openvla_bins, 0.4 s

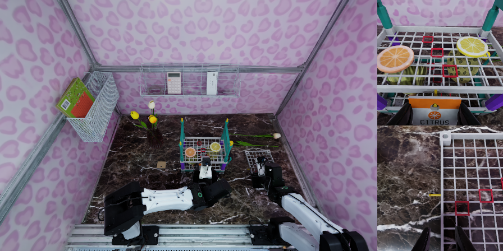R 355 264 860, -2 0 100, 100 -4 2, 28. L 72 199 774, 3 -46 89, 100 2 -2, 49. Camera 886, -1 -63 -77

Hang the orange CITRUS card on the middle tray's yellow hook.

128 128 128 128 128 128 78 128 128 129 127 128 128 122
